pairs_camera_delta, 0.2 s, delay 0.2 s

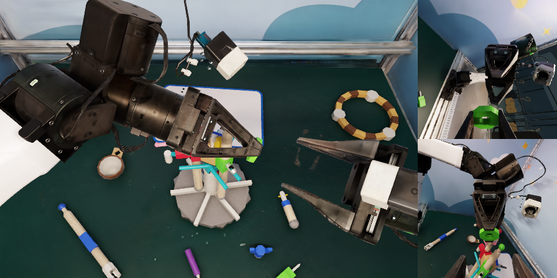R 107 32 352, -92 -34 20, 36 -93 7, 49. L 46 10 368, 93 37 4, 7 -6 -100, 29. Camera 703, 1 -54 -84

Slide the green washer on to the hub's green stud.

R: position x=-16 y=-12 z=+5 rotation rx=+0.4 ry=+0.1 rz=+2.0 grip=+1 | L: position x=+0 y=+0 z=+0 rotation rx=-0.1 ry=-0.1 rz=+0.0 grip=-29
